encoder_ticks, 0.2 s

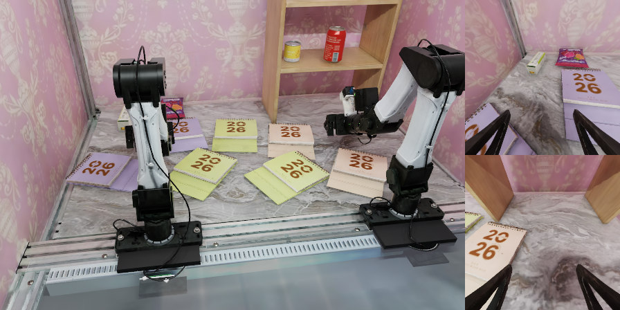R joints 6 88 22 37 1 2, 371 -281 74, 87 4 -49, 4 -100 -2, 95. L joints -1 95 20 54 -16 0, 383 349 87, 90 27 -34, 25 -96 -10, 95. Camera -635 224 657, 83 -12 -55, -14 -99 0
2114,3050,2293,2467,2063,2067,95,2041,3132,2276,2659,1869,2043,95

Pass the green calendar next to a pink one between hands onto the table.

2112,3022,2299,2412,2037,2069,88,2041,3132,2276,2659,1869,2043,95
